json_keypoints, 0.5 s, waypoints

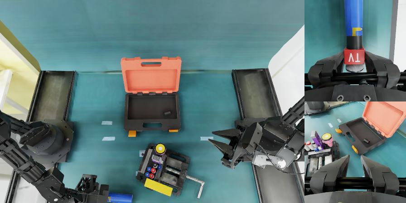R -30 -214 198, 49 76 -44, 84 -54 0, 24. L -222 228 21, -1 -24 -97, -100 8 -1, 40. Camera -202 -7 873, 42 1 -91, 0 -100 -2
{"right": {"points": [-87.9, -304.9, 250.9, -48.1, -202.5, 197.9, -11.2, -226.1, 198.1]}, "left": {"points": [-220.9, 256.6, 137.9, -252.1, 230.4, 21.1, -192.3, 225.5, 21.7]}}

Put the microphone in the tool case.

{"right": {"points": [-87.8, -305.0, 251.0, -47.9, -202.6, 198.0, -11.4, -226.1, 198.1]}, "left": {"points": [-176.5, 265.6, 205.4, -188.0, 237.3, 88.9, -168.0, 236.0, 89.0]}}
